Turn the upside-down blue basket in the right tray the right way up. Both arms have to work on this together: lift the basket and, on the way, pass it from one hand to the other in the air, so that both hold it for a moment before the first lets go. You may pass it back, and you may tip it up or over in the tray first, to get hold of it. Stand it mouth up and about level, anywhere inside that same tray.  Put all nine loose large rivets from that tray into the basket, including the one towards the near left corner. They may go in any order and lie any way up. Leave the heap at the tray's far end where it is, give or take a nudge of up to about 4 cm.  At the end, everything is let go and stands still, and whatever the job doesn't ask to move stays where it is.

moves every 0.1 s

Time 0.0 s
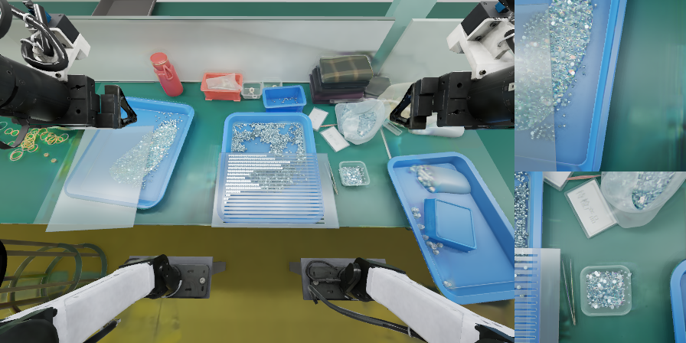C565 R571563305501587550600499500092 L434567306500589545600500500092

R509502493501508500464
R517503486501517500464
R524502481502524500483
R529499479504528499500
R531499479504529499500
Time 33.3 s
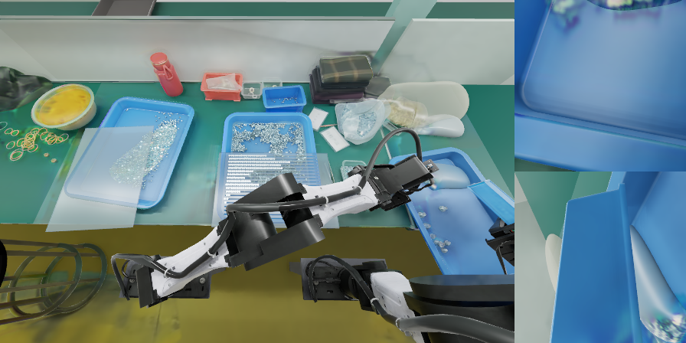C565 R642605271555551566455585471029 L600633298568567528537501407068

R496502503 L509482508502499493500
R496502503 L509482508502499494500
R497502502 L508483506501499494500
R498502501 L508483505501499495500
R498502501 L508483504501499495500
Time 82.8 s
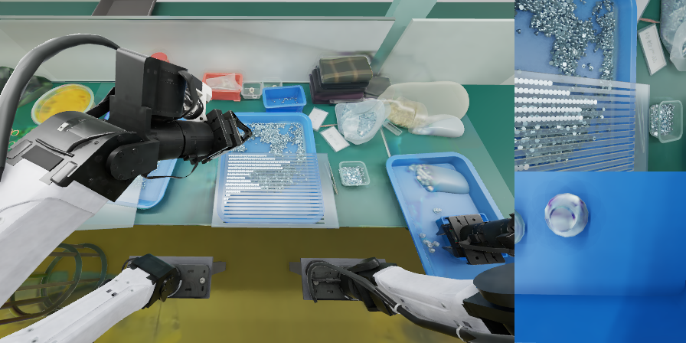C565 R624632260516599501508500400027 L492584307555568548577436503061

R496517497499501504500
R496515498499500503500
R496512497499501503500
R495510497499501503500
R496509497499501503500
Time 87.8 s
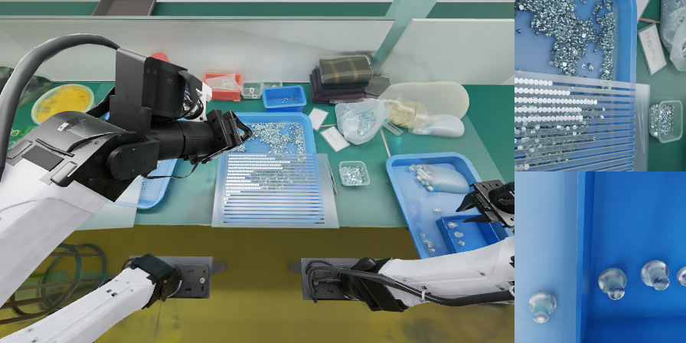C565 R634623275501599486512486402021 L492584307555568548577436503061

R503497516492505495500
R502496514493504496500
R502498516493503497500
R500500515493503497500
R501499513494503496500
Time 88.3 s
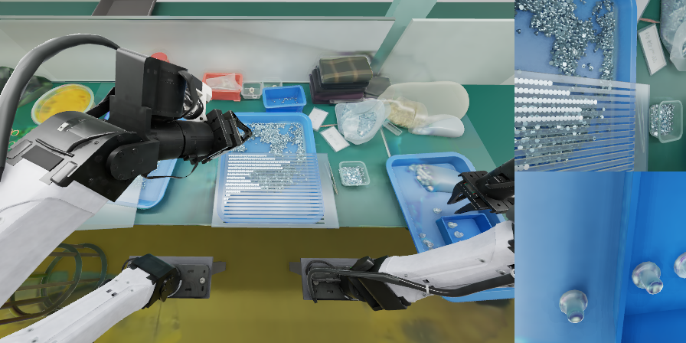C565 R632625280499598478510478403021 L492584307555568548577436503061

R502497512495502496500
R503496511495502496500
R503497510495501496500
R502497510495501496500
R502497509496501496500
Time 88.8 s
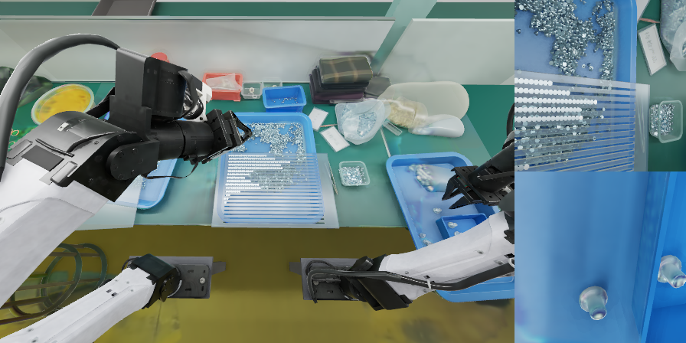C565 R631626283498596474510474404021 L492584307555568548577436503061

R504496507497501496500
R504495504498501496500
R504495503498501496500
R504495503498501496500
R504495503498500496500
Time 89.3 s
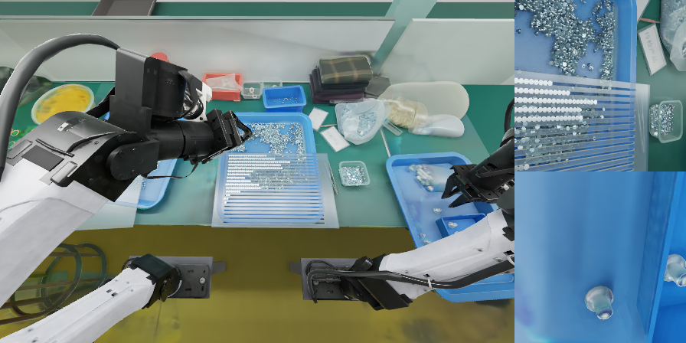C565 R632625284499596473509473404021 L492584307555568548577436503061

R504496502499500496500
R502497501
R501498500
R501498501
hold
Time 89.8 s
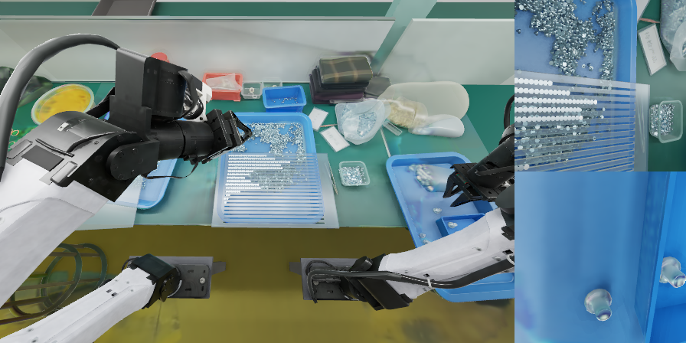C565 R632625284501596471508471405021 L492584307555568548577436503061

hold
hold
R500508498
R500516496
R497521493
R494521489498500503500
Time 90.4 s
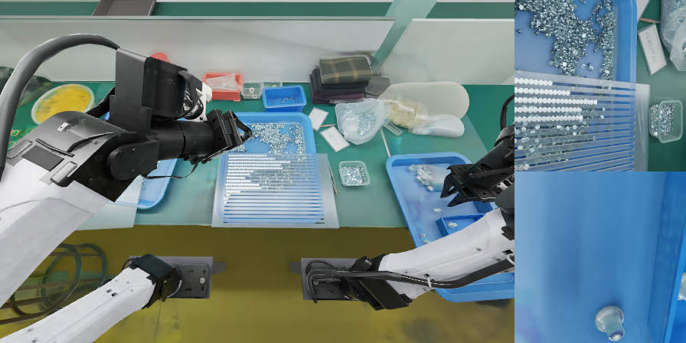C565 R633628285503596473507473404021 L492584307555568548577436503061

R494519489498500503500
R495517490498499503500
R494517490498499503500
R495516490498499503500
R495517488497499503500
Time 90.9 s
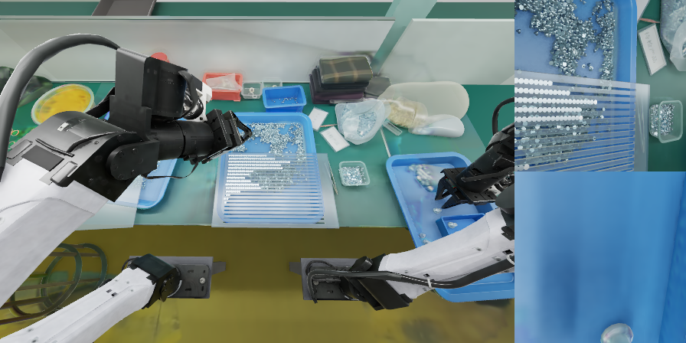C565 R633632285504596473507473404021 L492584307555568548577436503062

R495517488497499503500
R495515488497499504500
R495512489497500504500
R496511490498500504500
R496510490498500503500
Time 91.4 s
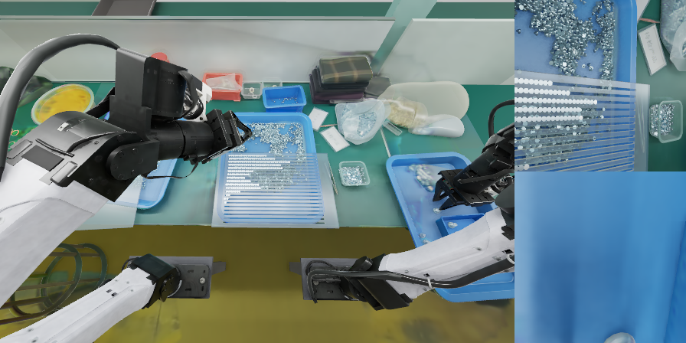C565 R632634284504596473508473404021 L492584307555568548577436503061

R496510490498500503500
R495510489498500504500
R496508490498500504500
R496508491498500503500
R496508492498500503500
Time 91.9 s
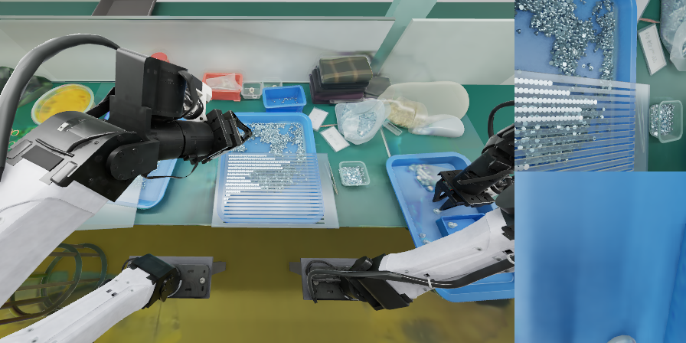C565 R633634284504596473508473404021 L492584307555568548577436503062

R495508492498500503500
R495508492498501503500
R495508492498501503500
R495508492498501503500
R495508492498501503500
R495508492498501503500
R495508492498501503500
R495508492498501503500
R498491495502501499500
R502474498506501494500
R504461500509499491500
R507449505512497488500
R504456501511489491506
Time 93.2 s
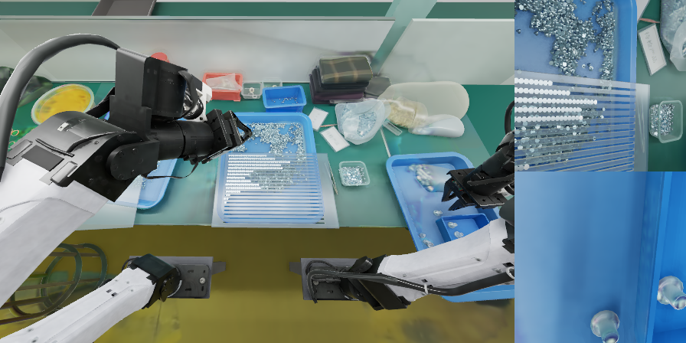C565 R633626282511597478508477403023 L492584307555568548577436503062

R498471494508482497506
R492484488505477502500
R490489487504473504500
R490487489505471504500
R491485490505470503500
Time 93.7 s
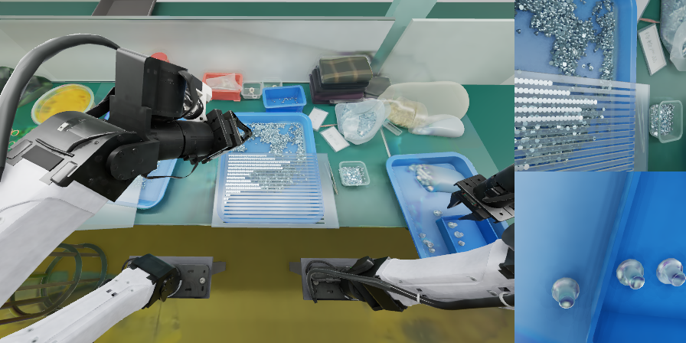C565 R630623275512598484534481408027 L492584307555568548577436503062

R491486490505470503500
R491487490505470503500
R490490490505470504500
R490493491505470503500
R490495491505469503500
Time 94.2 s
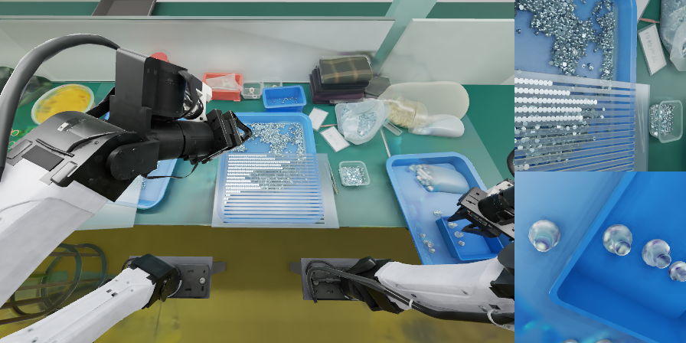C565 R626622268509599488563485424027 L492584307555568548577436503062

R490495491505469504500
R490495491506469504500
R491496491506469503500
R490496491506469503500
R491496492506469503500
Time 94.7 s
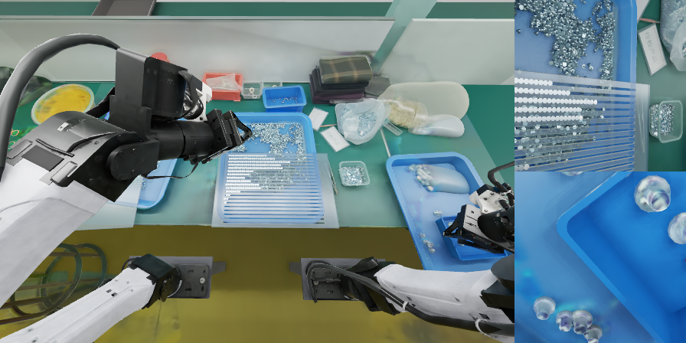C565 R622624261503600492586493449027 L492584307555568548577436503062

R491496493506471503500
R492496495506473502500
R493495497506477501500
R495494501506483500500
R496493502506486500500
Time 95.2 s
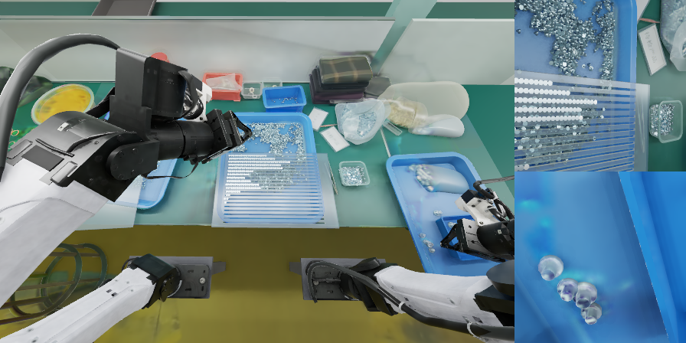C565 R620625256500600494597499474027 L492584307555568548577436503062

R496494501505487500500
R495495500505487500500
R494495499505486501500
R495494500505488500500
R497493503505491500500
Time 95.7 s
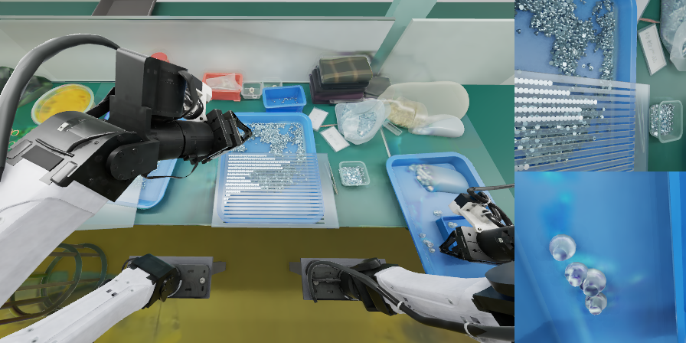C565 R619626254498600495599501487027 L492584307555568548577436503062

R498493505505494499500
R499493506505497499500
R498493506505498499500
R498493506505499499500
R499494505504499499500
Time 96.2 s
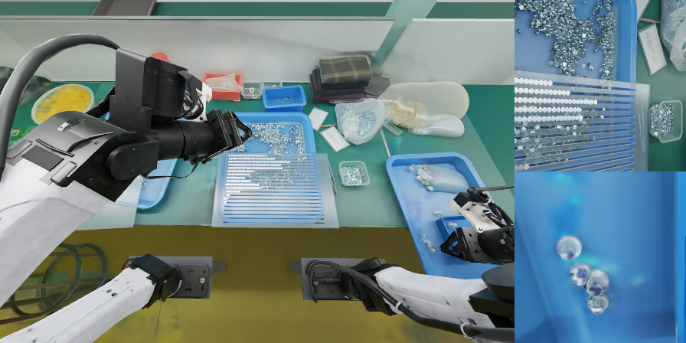C565 R618625255499600497600501491027 L492584307555568548577436503062

R499496503
R499498502
hold
hold
hold
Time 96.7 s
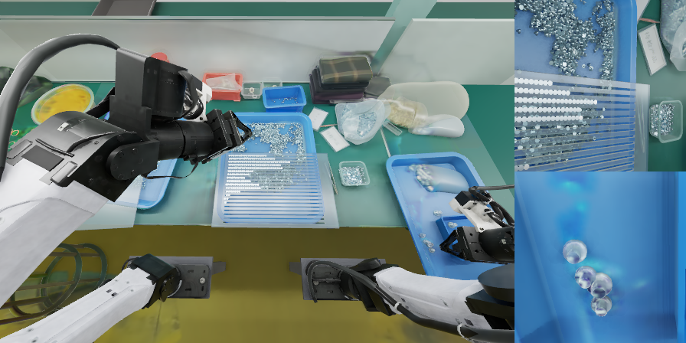C565 R618624255499600499600501492027 L492584307555568548577436503062

hold
R501509499
R502517499
R501522499
R500522498
R499521498
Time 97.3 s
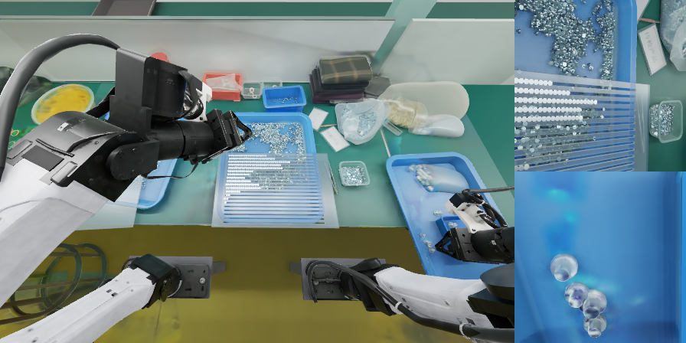C565 R619629255501600500600499491027 L492584307555568548577436503062

R498519498
R498517498
R499516498
R499516498
R499516498
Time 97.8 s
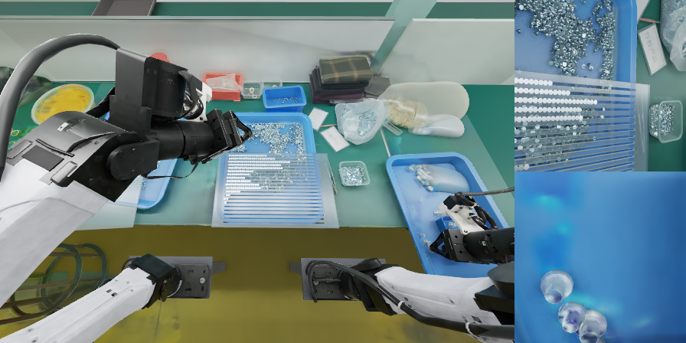C565 R619633255501600500600499491027 L492584307555568548577436503062

R498514498
R498511498
R498508498
R499508498
R499507499
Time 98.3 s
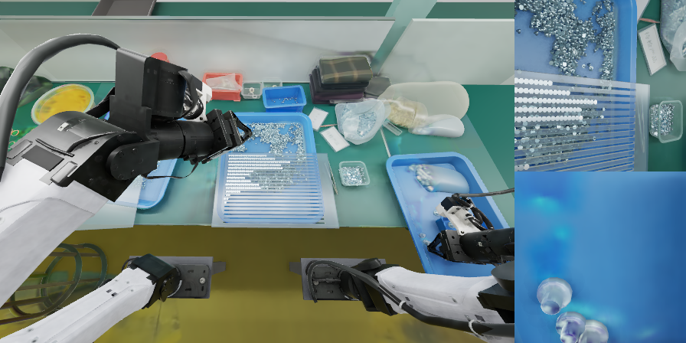C565 R619635255500600500600500491027 L492584307555568548577436503062

R498506499
R499503499
hold
hold
R501501500500500500473
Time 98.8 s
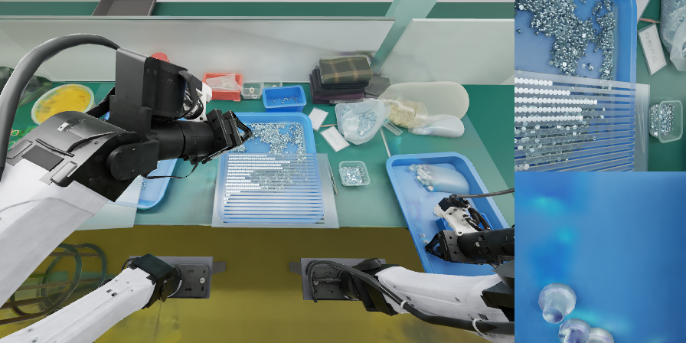C565 R618636255498600499600501492017 L492584307555568548577436503062

R501500500500500500473
R500500500500501500492
R500500499500501500494
R500500499500501500494
R500500499500500500494
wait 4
R506482502502500492494
R511465504505500484494
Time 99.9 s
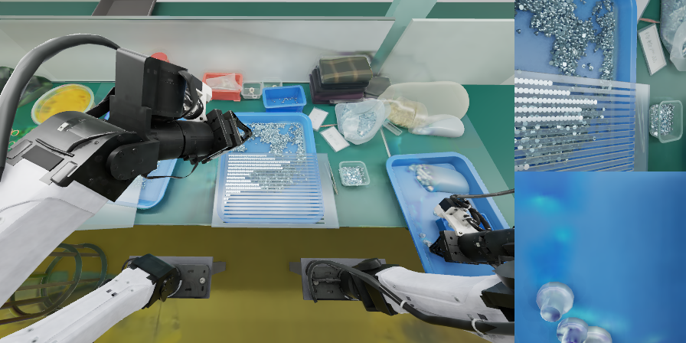C565 R618636255499600500600501491007 L492584307555568548577436503062

R525454506505500483494
R536452508504500487494
R545468508501500495494
R549482509499500500494
R547493508498499504494
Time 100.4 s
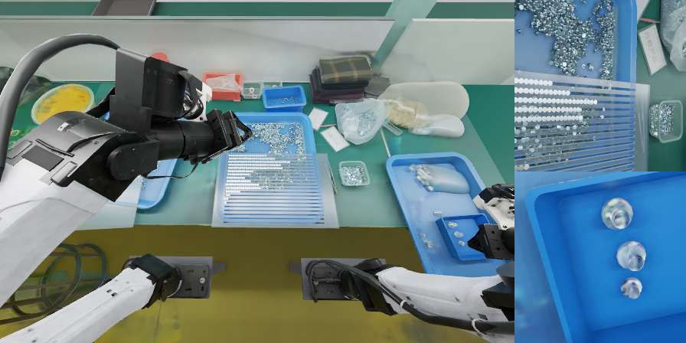C565 R633623258510599503599490490007 L492584307555568548577436503062

R533495506499499503494
R532501505499499502494
R531508505498499504494
R522522504498499506494
R508532502498499506494
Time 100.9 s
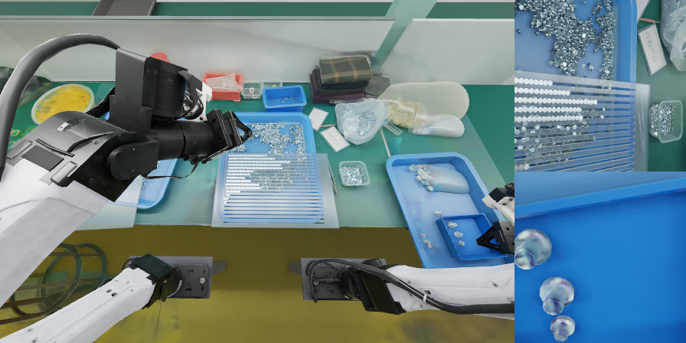C565 R643629259501600500600499490007 L492584307555568548577436503062

R501522501498499504494
R500510500
R499503500
R500501501499499500516
R500501500499499500516
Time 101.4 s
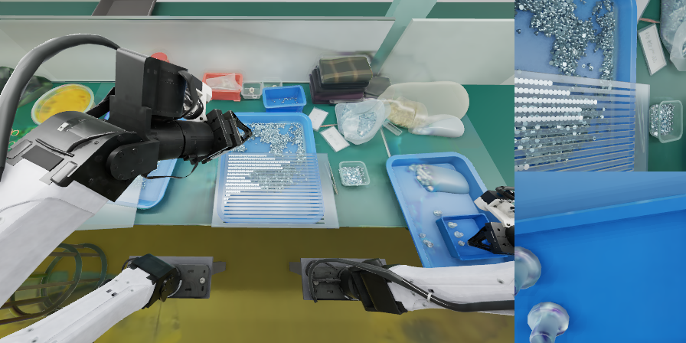C565 R644633259498600500600502491015 L492584307555568548577436503062

R500501500499499500512
hold
hold
hold
R503485502502500495500
R506470503503500490500
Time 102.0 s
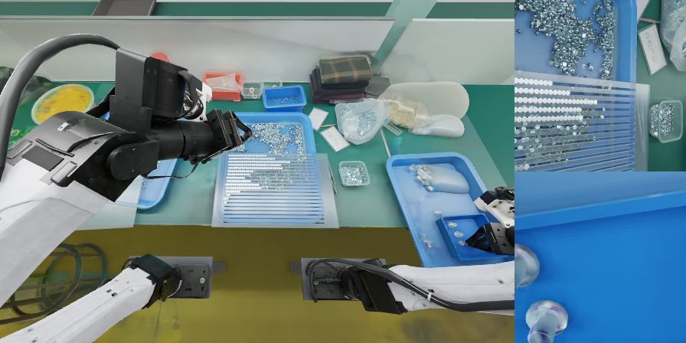C565 R644633259499600499600501491021 L492584307555568548577436503062

R502459505504500487500
R499451506504500486500
R483461507503500491500
R468475507501501498500
R467487507500501502500
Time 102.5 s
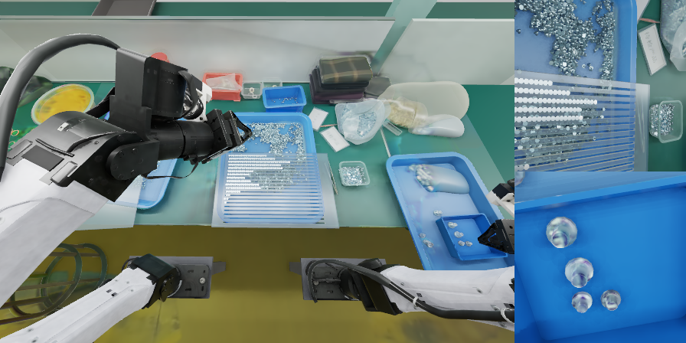C565 R639621260508600502599493492021 L492584307555568548577436503062

R467493508500502503500
R466497507500502502500
R464498508500502502500
R476495506
R481495505500503500500
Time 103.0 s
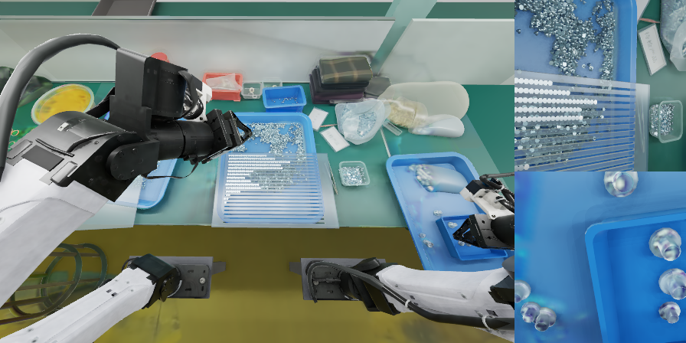C565 R627623262502600500600498493021 L492584307555568548577436503062

R481497504500503500500
R480497504
R483496504501503500500
R487495504
R488495504501502500500
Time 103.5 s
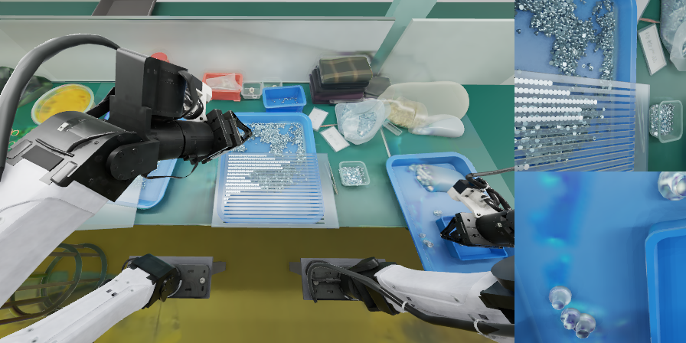C565 R620625263500600499600500492021 L492584307555568548577436503062

R488495504
R489495504
R489495503501502499500
R491495503
R494494503
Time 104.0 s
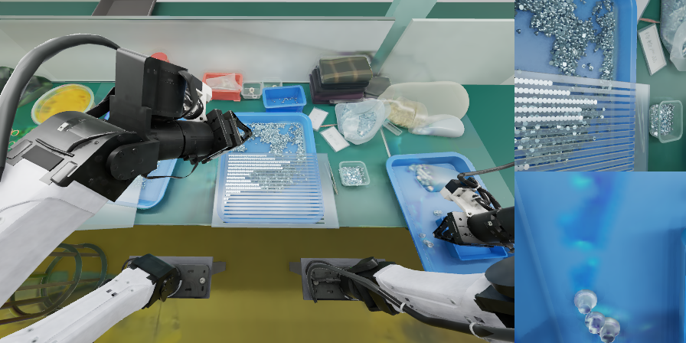C565 R617626263498600498600502492021 L492584307555568548577436503062

R496494503
R497493503
R497493503
R498493503
R498493502
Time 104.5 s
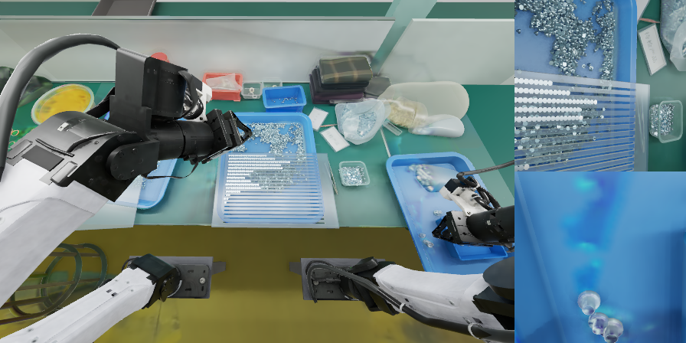C565 R617625263499600498600501491021 L492584307555568548577436503062

R498495502
R498497501
hold
hold
hold
